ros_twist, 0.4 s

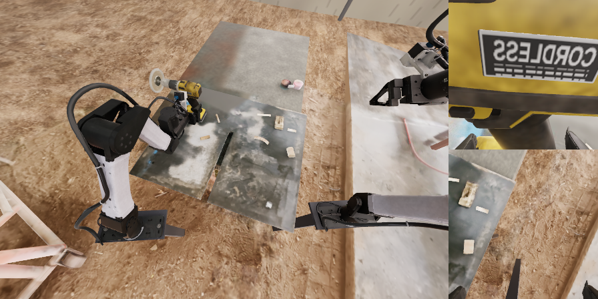R 272 -420 327, 47 0 -88, 2 -100 1, 92. L 492 189 105, 92 -37 -11, -36 -93 10, 72. Camera -48 83 648, 49 -5 -87, -5 -100 2

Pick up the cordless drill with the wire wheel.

right_twist: {linear: {x: 0.000, y: 0.000, z: 0.000}, angular: {x: 0.00, y: 0.00, z: 0.00}}
right_gripper: {position: 0.092}
left_twist: {linear: {x: 0.000, y: 0.001, z: 0.000}, angular: {x: 0.00, y: 0.00, z: 0.00}}
left_gripper: {position: 0.071}
